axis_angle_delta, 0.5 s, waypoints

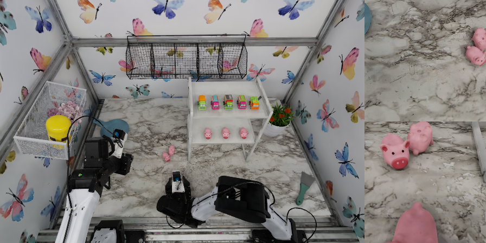R 239 83 14, 93 11 -35, 12 -99 2, 53. L 252 277 201, 68 -19 -71, -26 -97 1, 45. Camera -126 68 872, 63 -1 -77, -1 -100 1

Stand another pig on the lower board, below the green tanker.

right position: 0.4 0.8 0.0; rotation: 0.78 0.38 0.49 1.3; gripper: 3.4
left position: 0.0 0.0 0.0; gripper: 4.5
